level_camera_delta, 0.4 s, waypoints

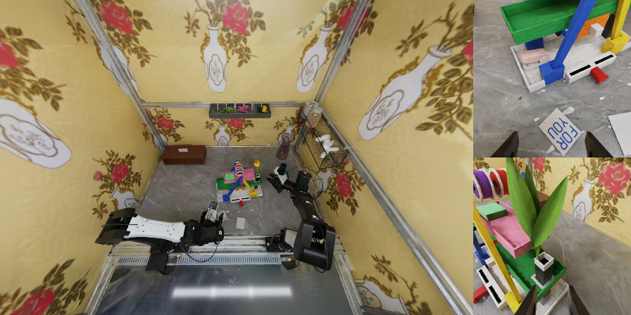R 191 698 443, -75 24 62, 63 -5 78, 30. L -114 782 267, 26 57 78, 95 1 -32, 61. Camera 893, 0 76 65, 100 1 0

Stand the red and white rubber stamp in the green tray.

R500500500 L469506473489517507501
